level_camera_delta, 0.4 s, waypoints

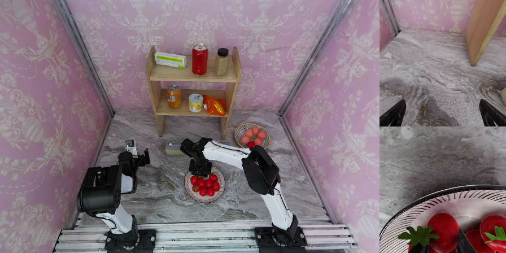R 53 852 405, 1 100 -1, 98 -1 -20, 31. L -270 804 515, -4 36 93, 100 -5 6, 94. Camera 885, 0 76 65, 100 0 0

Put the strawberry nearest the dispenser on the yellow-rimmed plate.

R529424519518486507495 L500500500
